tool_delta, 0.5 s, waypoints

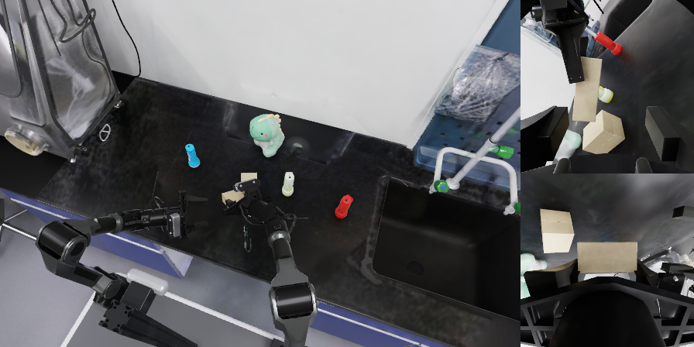R -76 971 511, -51 63 59, -85 -26 -45, 57. L -190 990 473, 94 25 23, -7 80 -60, 71. Camera 1154, 0 84 54, 100 0 0

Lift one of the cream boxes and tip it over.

R506534485471509501489 L507477549505508504499
